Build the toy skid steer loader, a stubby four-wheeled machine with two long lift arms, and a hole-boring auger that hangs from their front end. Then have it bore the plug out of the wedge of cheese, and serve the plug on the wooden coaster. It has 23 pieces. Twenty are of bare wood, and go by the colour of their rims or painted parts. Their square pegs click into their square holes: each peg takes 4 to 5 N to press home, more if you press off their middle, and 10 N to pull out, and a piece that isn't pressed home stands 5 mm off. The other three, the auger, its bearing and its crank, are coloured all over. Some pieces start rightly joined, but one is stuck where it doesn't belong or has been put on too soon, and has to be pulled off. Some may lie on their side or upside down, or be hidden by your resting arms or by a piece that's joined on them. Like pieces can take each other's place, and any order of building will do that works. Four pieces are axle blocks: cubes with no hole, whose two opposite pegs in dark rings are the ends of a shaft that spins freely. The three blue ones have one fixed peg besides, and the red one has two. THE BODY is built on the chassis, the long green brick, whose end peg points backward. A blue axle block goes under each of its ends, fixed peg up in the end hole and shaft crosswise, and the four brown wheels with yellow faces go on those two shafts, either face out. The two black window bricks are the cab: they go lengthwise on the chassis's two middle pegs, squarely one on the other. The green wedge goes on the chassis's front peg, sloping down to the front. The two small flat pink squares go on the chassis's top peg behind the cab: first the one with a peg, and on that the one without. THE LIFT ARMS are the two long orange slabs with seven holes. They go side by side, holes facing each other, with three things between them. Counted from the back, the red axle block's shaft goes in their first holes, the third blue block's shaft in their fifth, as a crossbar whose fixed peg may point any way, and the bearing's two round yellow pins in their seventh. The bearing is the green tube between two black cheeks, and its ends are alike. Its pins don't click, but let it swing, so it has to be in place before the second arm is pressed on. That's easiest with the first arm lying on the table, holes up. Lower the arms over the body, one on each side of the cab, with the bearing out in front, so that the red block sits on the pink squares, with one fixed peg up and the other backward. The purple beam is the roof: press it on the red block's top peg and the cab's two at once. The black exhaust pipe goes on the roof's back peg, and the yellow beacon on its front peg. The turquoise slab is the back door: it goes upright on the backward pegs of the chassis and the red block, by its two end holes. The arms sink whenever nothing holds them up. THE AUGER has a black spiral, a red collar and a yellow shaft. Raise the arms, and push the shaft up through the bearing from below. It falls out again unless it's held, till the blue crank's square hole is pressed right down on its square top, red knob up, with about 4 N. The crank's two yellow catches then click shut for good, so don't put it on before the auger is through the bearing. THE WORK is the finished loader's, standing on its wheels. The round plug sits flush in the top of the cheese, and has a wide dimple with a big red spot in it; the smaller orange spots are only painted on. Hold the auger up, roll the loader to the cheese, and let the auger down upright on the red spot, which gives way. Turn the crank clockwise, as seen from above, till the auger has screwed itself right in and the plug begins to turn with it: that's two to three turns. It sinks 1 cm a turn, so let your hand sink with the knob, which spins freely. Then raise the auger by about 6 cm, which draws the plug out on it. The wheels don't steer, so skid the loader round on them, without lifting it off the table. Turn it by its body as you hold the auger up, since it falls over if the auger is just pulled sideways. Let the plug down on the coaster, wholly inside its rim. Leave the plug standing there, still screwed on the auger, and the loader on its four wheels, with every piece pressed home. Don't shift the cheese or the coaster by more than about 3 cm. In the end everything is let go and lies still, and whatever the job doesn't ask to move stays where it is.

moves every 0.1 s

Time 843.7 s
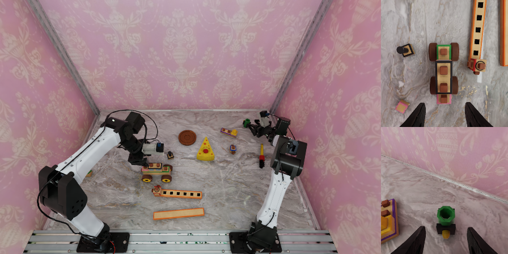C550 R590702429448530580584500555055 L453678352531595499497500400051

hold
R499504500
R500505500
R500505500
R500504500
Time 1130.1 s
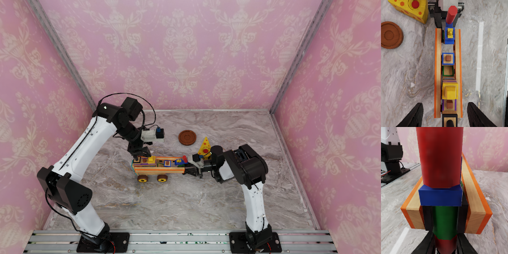C550 R487701354401510494493492599026 L457660354539592502503500400057

R501512496494501497490 L466499491499505492500
R501512497494501497490 L469499490499505492500
R501512497493501497490 L480496490500505493500
R501512497493501497490 L485496490499505493500
R501511497494501497490 L488496490499505493500
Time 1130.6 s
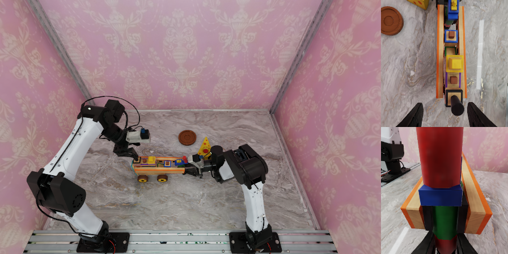C550 R487701354401510494493491599026 L444663355541591501502500400057

R501511497494501497490 L488496489499504493500
R501511497493501497490 L488496490499503493500
R501511498493501497490 L492495490499503493500
R502511498493502497490 L495494490499504493500
R502512498493502497490 L497495489498503493500
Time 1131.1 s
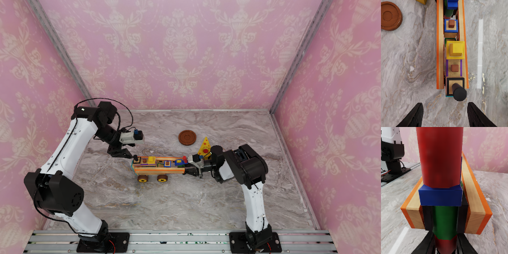C550 R487701354401510494493491599026 L438664355543590501501501400057

R501511498493502497490 L499495489498503493500
R501511498493502497490 L499496489498502493500
R502511498493502497490 L499496490498502493500
R502511498493502497490 L500494490498502494500
R502511498493502497490 L502493491499502494500
